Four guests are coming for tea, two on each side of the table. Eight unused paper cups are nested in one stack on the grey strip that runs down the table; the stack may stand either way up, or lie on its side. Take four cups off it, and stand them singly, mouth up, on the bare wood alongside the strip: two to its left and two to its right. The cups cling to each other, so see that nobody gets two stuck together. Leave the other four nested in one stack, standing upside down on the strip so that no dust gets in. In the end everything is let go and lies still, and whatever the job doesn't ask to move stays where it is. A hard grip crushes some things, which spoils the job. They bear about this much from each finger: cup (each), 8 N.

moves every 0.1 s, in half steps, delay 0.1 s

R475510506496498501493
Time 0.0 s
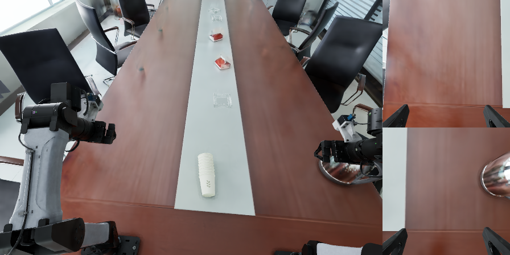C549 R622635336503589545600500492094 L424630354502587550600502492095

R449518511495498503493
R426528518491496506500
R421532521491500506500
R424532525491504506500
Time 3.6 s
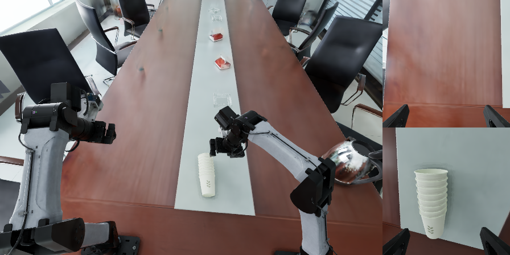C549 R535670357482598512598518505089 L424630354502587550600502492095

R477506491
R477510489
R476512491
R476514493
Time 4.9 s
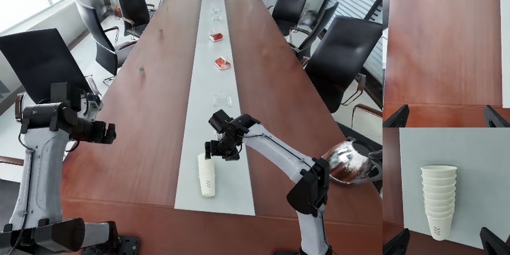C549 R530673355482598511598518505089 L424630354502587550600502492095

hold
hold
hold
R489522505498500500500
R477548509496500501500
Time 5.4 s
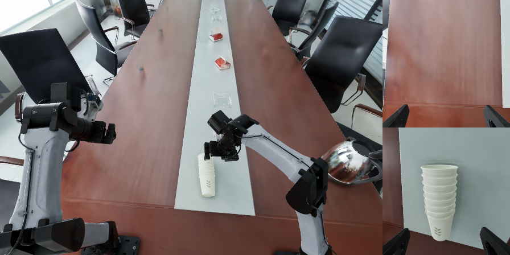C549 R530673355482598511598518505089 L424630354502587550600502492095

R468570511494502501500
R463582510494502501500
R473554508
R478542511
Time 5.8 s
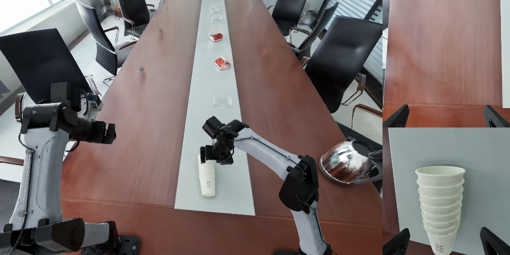C549 R526685355483598507599517504089 L424630354502587550600502492095

R482534512
R484540512
R487540507
R487536505
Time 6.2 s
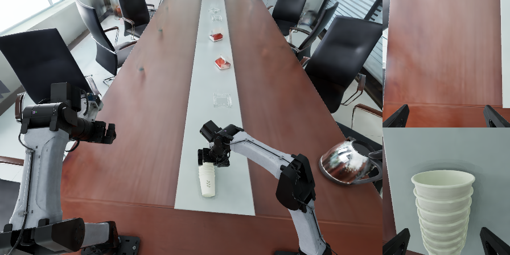C549 R524691357482598508598518503089 L424630354502587550600502492095

R489526505
R489522506
R491520504
R493522504
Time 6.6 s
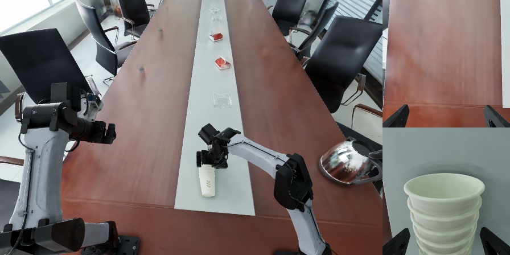C549 R523695358481598509598518503089 L424630354502587550600502492095

R494522501
R494522501
R496518499
R496512499
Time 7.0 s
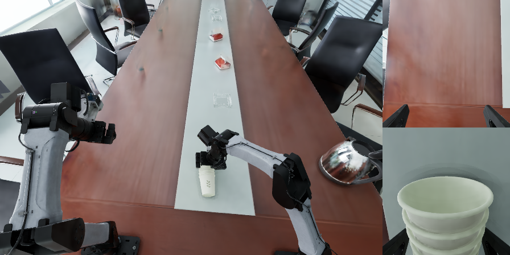C549 R522697358481598509598518503089 L424630354502587550600502492095

R498506498
hold
hold
hold
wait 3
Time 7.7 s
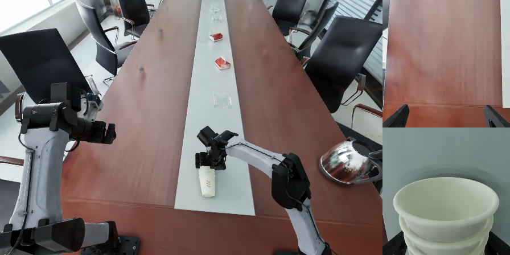C549 R522698358481598509598518503089 L424630354502587550600502492095

hold
hold
R500500500498500500485
R500500500498500500485
R500500500500500498491
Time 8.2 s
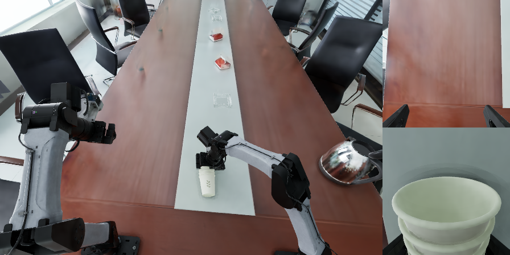C549 R522699357481598508598519503074 L424630354502587550600502492095

R500496502
R500494502
R500492502
R500494502500500500494
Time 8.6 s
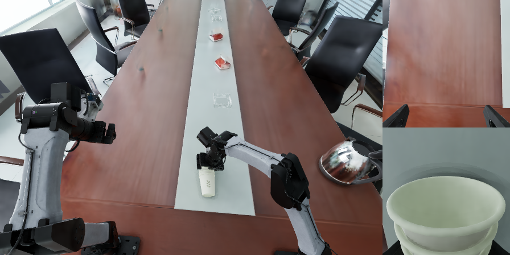C549 R522699357481598508598518503074 L424630354502587550600502492095

R500496500500500500494
hold
hold
hold
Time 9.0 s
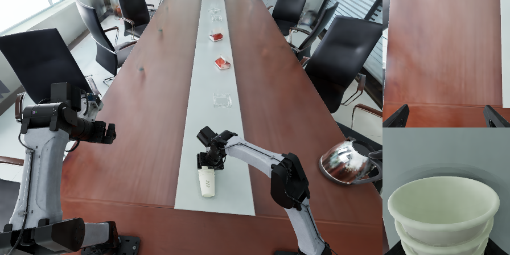C549 R522698357481598508598518503070 L424630354502587550600502492095

hold
R500492500 L510506506506508501500
R500486500 L521512512515514503500
R498460502500500508500 L535518521526524505500
R499436504501500516500 L547512529536532506500
R501428514501502531500 L553504537544538507500
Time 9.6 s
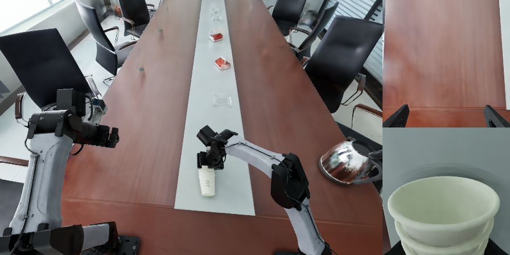C549 R521697357481598507598519503070 L427636354504584554599505485095

R504418526502502545500 L555502545548540506500
R509420539506504556500 L558500551550542505500
R506430546507502560500 L559498553550544505500
R498444546510498563500 L561494552552544505500
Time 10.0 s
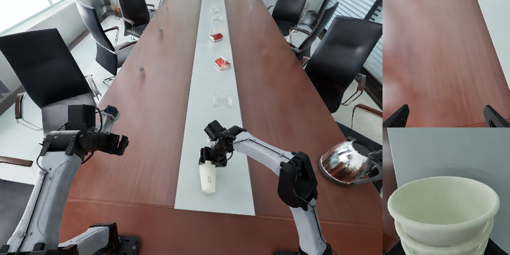C549 R524691360463593505593537497070 L435642359513574566594512468095

R486448546510496565500 L563492552552544505500
R485448544513494567500 L564490549554544505500
R482436547515496568500 L564486549554544505500
R484428549517496570500 L564484548556546504500
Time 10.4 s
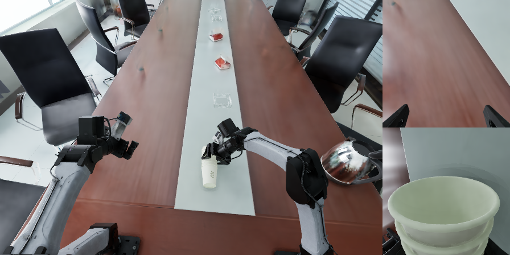C549 R524692366441581504581559494070 L443647364525562574586521454095

R486422550518498572500 L565482545557546506500
R488420550518498572500 L567482543557546506500
R490420549518498572500 L570482540557546506500
R492422549518498572500 L568484540556546504500
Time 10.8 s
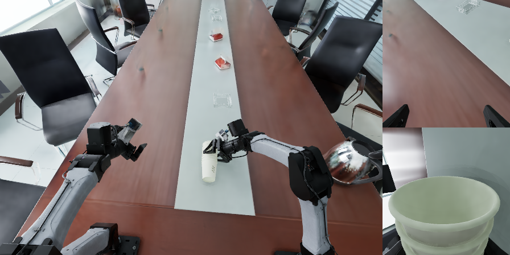C549 R524689373421561508561579492070 L451651370539547579575534443095

R494428546515498570500 L568488538554546505500
R497440544513496569500 L567486536556548504500
R499452541513496567500 L569482534556548504500
R504458538512496565500 L570484532558548504500
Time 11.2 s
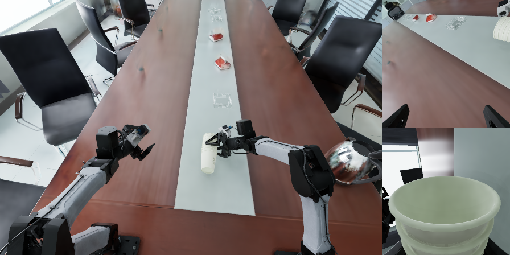C549 R524684381406532512531595491070 L460656376555533577560548436095

R505456534512496563500 L570484528559548506500
R508448527516496554500 L569484524559548506500
R510442518518494543500 L568484522559548506500
R510442506519494531500 L568486520558548504500
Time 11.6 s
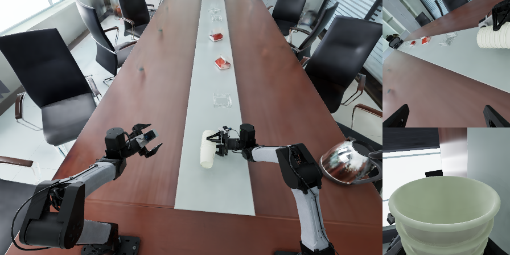C549 R523684386402512514510599489070 L468660381568521570547561436095

R510448500519496520500 L567488518556548504500
R510456500517498513500 L568482520558548504500
R510466500516498509500 L566474520561548505500
R510474500513498505500 L565478518561546505500
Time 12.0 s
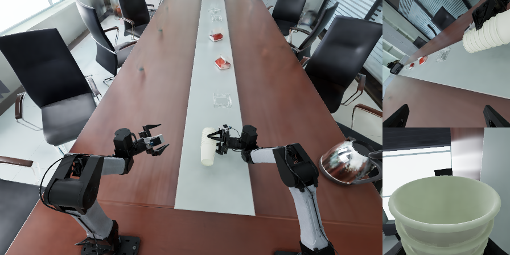C549 R523680386401505512504600492070 L477665386581511558532574441095

R511478502513500505500 L563488515558546504500
R511482502511500504500 L562498513554546505500
R509486502509500502500 L562504513552546505500
R504492499 L562506511550546505500
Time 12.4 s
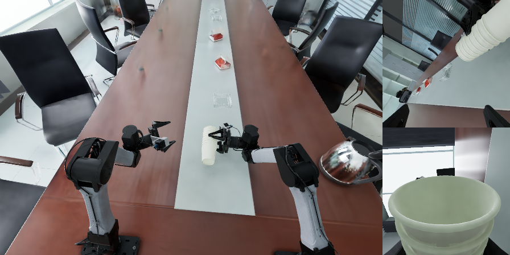C549 R524678386401502512502600496070 L486667390591501542520587455095

R500496498 L559510510548546506500
L557520508545546509500
L557526508543544509500
L557530508541544509500
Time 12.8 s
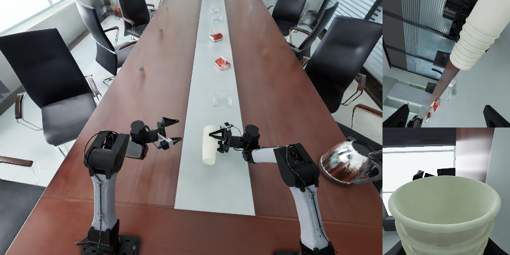C549 R525678386401502512502600497070 L496668395598496519508597477095

L557538508539544508500
L554540505530540508500
L547540500522534507500
L540536495516528509500
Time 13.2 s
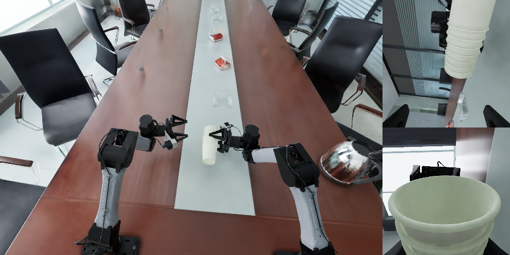C549 R525678386401502512502600497070 L503671397600497503503600494095

L531530493510522506500
L527528492503516505500
L522530489497510505500
L522526489495508503500
